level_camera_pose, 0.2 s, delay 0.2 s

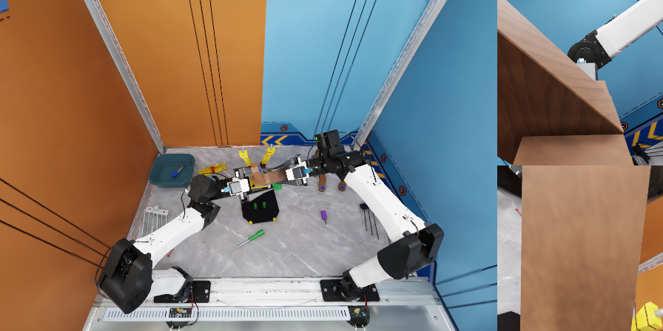R 91 546 415, -94 35 0, -23 -61 76, 47. L 49 488 357, 96 -27 5, 21 60 -77, 57. Camera 876, -1 76 64, 100 1 0
R523636354406535500477439576047 L512622339596473505521560423057

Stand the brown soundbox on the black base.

R523636354406535500477439576000 L511619338594466501523561425058
